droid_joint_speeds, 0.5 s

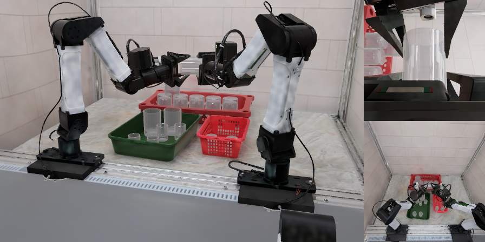R joints 39 84 40 44 0 91, 355 -24 263, 78 62 -1, 2 0 100, 65. L joints -37 92 34 67 4 -80, 354 22 264, 74 -66 16, 24 3 -97, 65. Camera -870 -264 489, 92 23 -33, 24 -97 0

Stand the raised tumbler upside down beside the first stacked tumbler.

[-0.13, -0.06, -0.07, 0.04, -0.19, -0.01, 0.42, 0.18, -0.20, -0.19, -0.13, 0.21, -0.01, 0.00]
